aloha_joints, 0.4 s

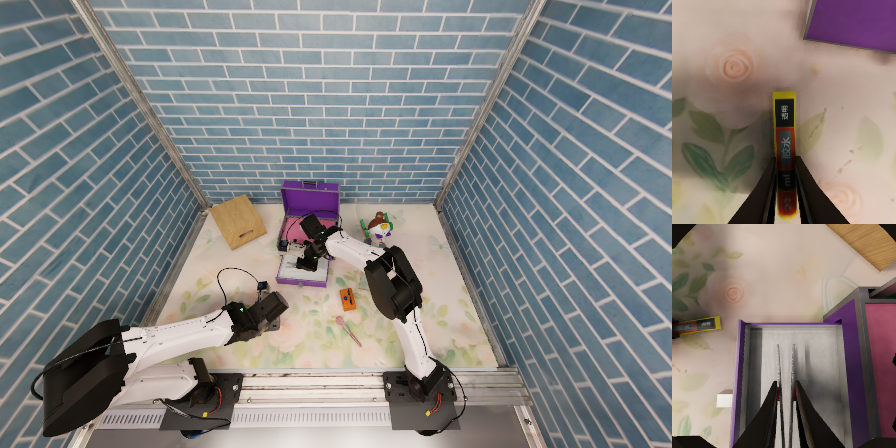R joints 38 126 98 -37 -23 -42, 367 68 63, 6 56 -83, 100 -9 1, 19. L joints -51 78 32 -30 -21 -54, 194 159 15, 42 4 -91, 10 -100 0, 19. Camera -54 -58 801, 64 -1 -77, -1 -100 1
[-0.889, 1.360, 0.555, -0.515, -0.358, -0.945, 0.21, 0.668, 2.203, 1.717, -0.646, -0.404, -0.738, 0.21]

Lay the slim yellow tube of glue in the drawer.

[-0.889, 1.360, 0.555, -0.515, -0.358, -0.945, 0.10, 0.663, 2.249, 1.687, -0.578, -0.407, -0.742, 0.20]
